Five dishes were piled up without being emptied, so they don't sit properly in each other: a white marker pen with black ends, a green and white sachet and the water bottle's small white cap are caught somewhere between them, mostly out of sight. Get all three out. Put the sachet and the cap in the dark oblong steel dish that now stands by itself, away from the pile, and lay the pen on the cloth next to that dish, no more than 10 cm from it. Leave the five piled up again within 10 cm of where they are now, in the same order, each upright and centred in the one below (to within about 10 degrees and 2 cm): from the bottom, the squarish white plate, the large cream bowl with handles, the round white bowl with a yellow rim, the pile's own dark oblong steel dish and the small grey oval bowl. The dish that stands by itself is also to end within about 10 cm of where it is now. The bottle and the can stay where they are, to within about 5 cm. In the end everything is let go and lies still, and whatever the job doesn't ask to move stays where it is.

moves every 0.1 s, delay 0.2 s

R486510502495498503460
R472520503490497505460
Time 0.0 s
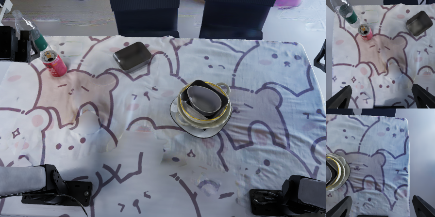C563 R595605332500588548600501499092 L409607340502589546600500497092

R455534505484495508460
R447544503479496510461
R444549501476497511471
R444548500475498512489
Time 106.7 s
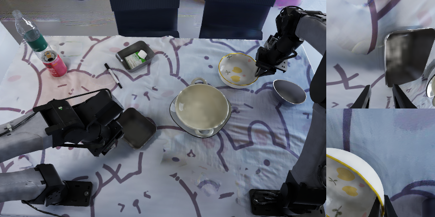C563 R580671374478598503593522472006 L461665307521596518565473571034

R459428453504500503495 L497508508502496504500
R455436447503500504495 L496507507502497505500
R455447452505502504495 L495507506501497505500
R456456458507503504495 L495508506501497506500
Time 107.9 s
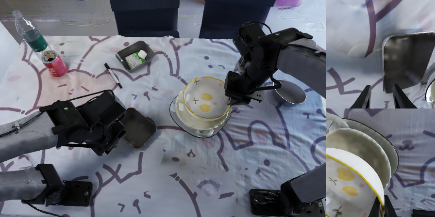C563 R545655330479598500595521476006 L462666308520596519564472572034

R492515517509503505495 L496504503501498503500
R491510518509502505495 L497504503501498503500
R491506517508501505495 L496504503501498503500
R491504515508501505495 L496504503501498503500
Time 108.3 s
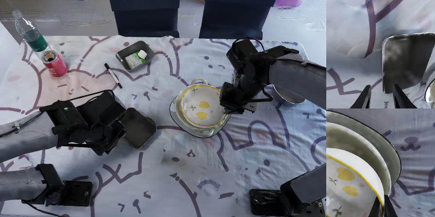C563 R545664330479598502594521473006 L462666308520596520563472572034

R495504509505501503495 L496504503501498503500
R500504505503501501495 L496504503501498503500
R500501504 L496504503501498503500
R500500503 L496504503501498503500
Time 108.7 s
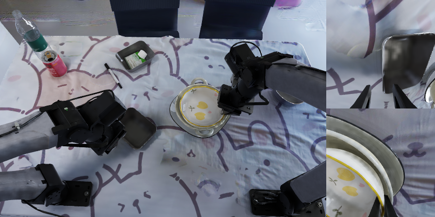C563 R544668331478598504594522473006 L462666308520596520563472572034

R500499502 L496504503500499503500
R500499502 L497504502
R500499502 L498502501
R500499502
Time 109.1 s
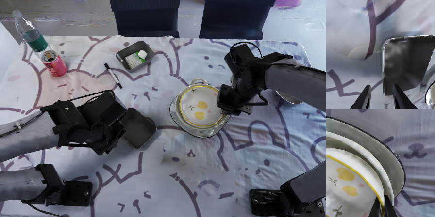C563 R544668332478597505594522472006 L461667309518596520563473573034

R500499502
R500499502
R500499502
hold
hold
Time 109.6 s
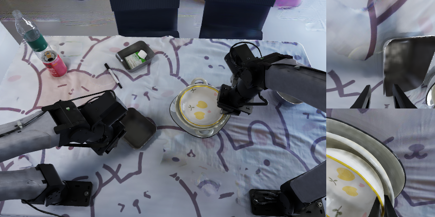C563 R544668332478597505593523472006 L461667309518596520563473573034

hold
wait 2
R500498500500500500514 L502508502
R500498500500500500509 L505515504
R500498500500500500506 L507522506
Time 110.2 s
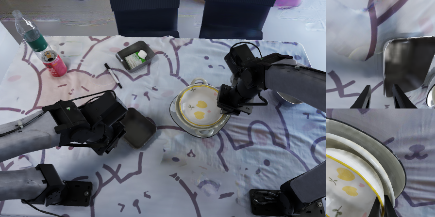C563 R544668332478597505593523472007 L461667309518596520563473573034

R503498499 L508523507
R505485498 L509518508502500498500
R508472497 L510513508503500497500
R509456497 L508507507503500497500
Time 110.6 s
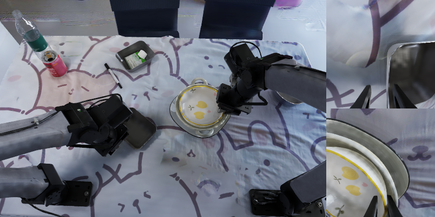C563 R543668332476597506593524473015 L462674309515597518564477573034

R510443498 L506504505502500498500
R526448506504493494520 L504502503502500498466
R543461511506486488520 L502501501501500499466
R562482516506479481511 L501501500501500499488
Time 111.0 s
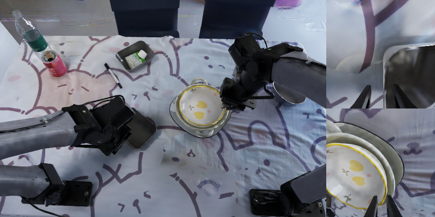C563 R544658333477597506593524472019 L463677311517597520564474573023

R571495519508473476500 L496506495498500502500
R573501523509469474500 L496506495498500502500
R573504527510467473500 L496506494498500502500
R571508528510468474500 L495506494497500503497
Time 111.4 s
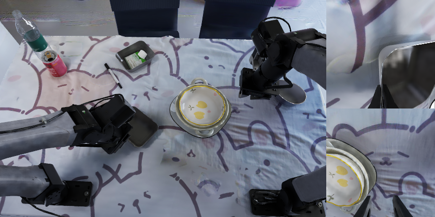C563 R564653339493599512599508491034 L465675313520595523563470572003

R569511530509468474500 L495506494497500503497
R555517528508474479500 L497492496498500502497
R541520529507479484500 L499478497499500500497
R524523524505485489500 L502462498
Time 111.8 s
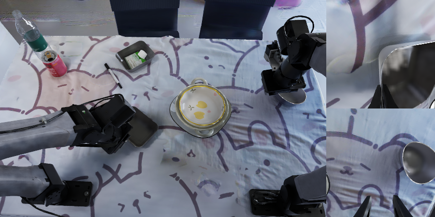C563 R585657346510597520598486517034 L465675313520595523563470572003

R515521521504490493500 L505449499
R509515518504494496500 L509439501
R508511515504497497500 L508437499
R507507512503499498500 L502463496499500501498
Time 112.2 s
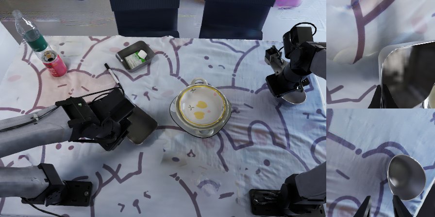C563 R590664350514596523594480528034 L467664314520595523563470572003

R505504508 L497489492497500503498
R505502507 L494502491497500504498
R504502505 L496502493498500502498
R504502505 L498501494
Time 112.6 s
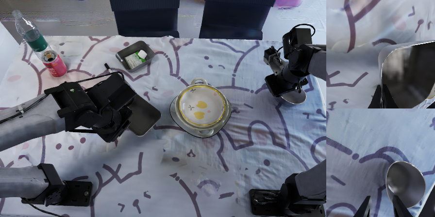C563 R590666351514596525593479528034 L468656314519596522563471572003

R504502504 L500500495
R504502504 L499500495
R504502504 L499501495
R504502504 L499500495
R504502504 L499500495
R504502504 L499500495
R504501503 L499500495
R503500503 L500500495
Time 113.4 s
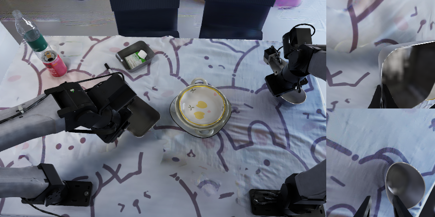C563 R590666352515596525593478529034 L467656314518596522563471572003

R502499502 L499500496
R501499502 L499500498
R501499502
hold
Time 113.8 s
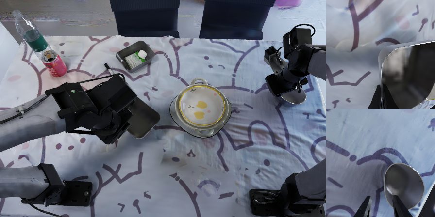C563 R591666352515596525593478528034 L468656313518596521563472572003

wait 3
R501499502
R500498502
R500498501
R500498501
R500498501
R500498501
R500498501
R500498501 L521496508501503499498
L542493516502506498498
L565487522501510496498
R500498501 L581481526502512492498
L586479528503513490498
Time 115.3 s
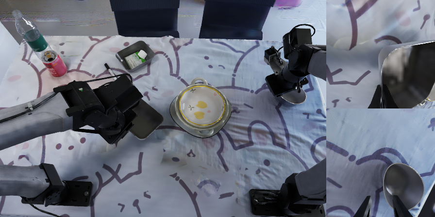C563 R591667352516596525593477528034 L474657315516597519567476570003

L587482527503514490498
L586490526503515491498
L585496525502515491498
L573506520502514492498
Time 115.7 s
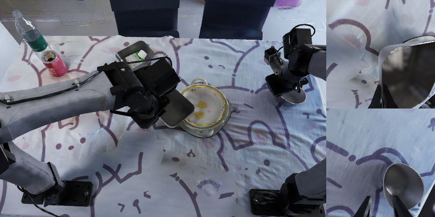C563 R591667352516596525593477528034 L498652324523595520572470562003

L563513516501512492498
L540527508500509494498
L525536503499507496498
L517533501499506496498
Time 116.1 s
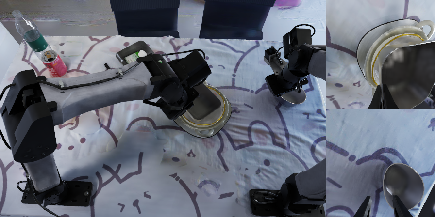C563 R591667352516596525593477528034 L514657329526595519577468555003

L514530499499505496498
L515525500499504496498
L512525500499504497498
L509513503500502498498
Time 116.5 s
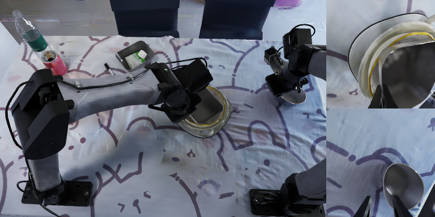C563 R591667352516596525593477528034 L515663329528594519577466553003

L506503504501501499498
L504502503
L504503503
L504503503
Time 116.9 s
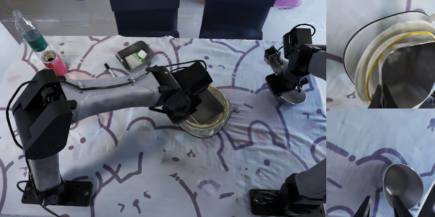C563 R591666352516595525593477528034 L516664330530593520577464553003

L504503503
L504503503
L504503503
L504503503
L504502502
L504502503
L504502502
L504502502
L504502502
L504502502
L504501502
L503501502
L503501502
L503501501
L503501501
L503501502
L503501502
L503501502
L503501501
L503501501
L503501501
L503501501
R502508503 L505503502
R503516506501501499500 L506505502
R505523508 L506506502
R505531508500501498500 L506506501
R505536504 L504504500
